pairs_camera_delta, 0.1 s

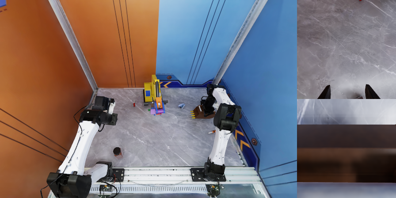R 445 102 974, -1 69 73, -2 73 -69, 78. L -223 126 756, 7 22 97, 99 11 -9, 47. Camera 874, 0 -65 -76

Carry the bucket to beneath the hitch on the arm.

R: position x=-28 y=-6 z=-36 rotation rx=+4.1 ry=-15.3 rz=-18.7 grip=-41 | L: position x=+0 y=+0 z=+0 grip=-1
